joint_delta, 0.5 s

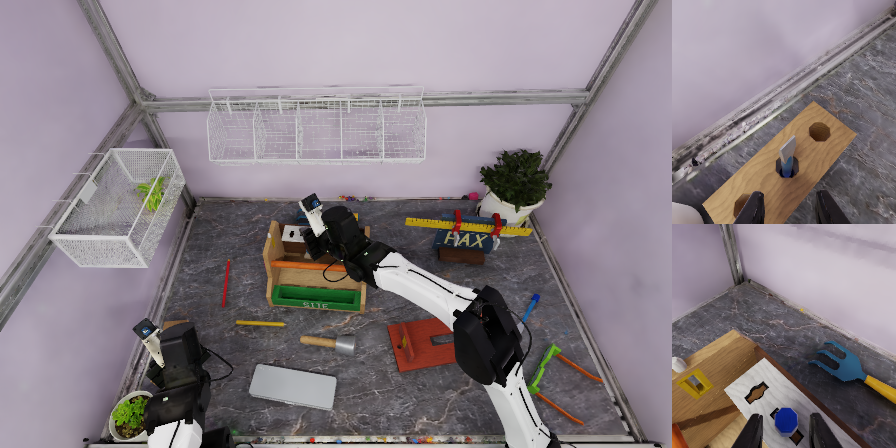R joints 44 130 111 -6 2 2, 485 144 193, 70 59 -41, 64 -77 -1, 27. L joints 15 36 24 -31 -28 -24, 199 434 124, 52 61 -60, 77 -64 1, 29. Camera -60 60 872, 64 1 -77, 0 -100 -2

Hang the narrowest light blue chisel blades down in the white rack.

R501481484491501500499 L500500500500500500501
